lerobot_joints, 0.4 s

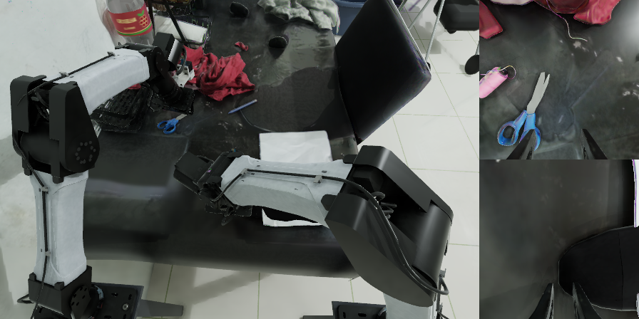R joints 60 119 82 -47 16 62, 243 20 24, 29 -4 -96, -6 -100 2, 22. L joints -12 134 115 -52 1 2, 520 194 65, 31 -8 -95, -26 -97 0, 45. Camera 3 -30 615, 53 6 -84, 7 -100 -3
{"right_j1.pos": 59.9, "right_j2.pos": 119.3, "right_j3.pos": 82.4, "right_j4.pos": -46.6, "right_j5.pos": 15.7, "right_j6.pos": 62.1, "right_grip.pos": 23, "left_j1.pos": -12.5, "left_j2.pos": 134.1, "left_j3.pos": 115.0, "left_j4.pos": -52.2, "left_j5.pos": 1.1, "left_j6.pos": 2.0, "left_grip.pos": 48}

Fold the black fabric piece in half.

{"right_j1.pos": 59.8, "right_j2.pos": 119.3, "right_j3.pos": 82.4, "right_j4.pos": -46.3, "right_j5.pos": 15.7, "right_j6.pos": 61.9, "right_grip.pos": 20, "left_j1.pos": -12.4, "left_j2.pos": 134.1, "left_j3.pos": 115.0, "left_j4.pos": -52.2, "left_j5.pos": 1.1, "left_j6.pos": 2.0, "left_grip.pos": 48}
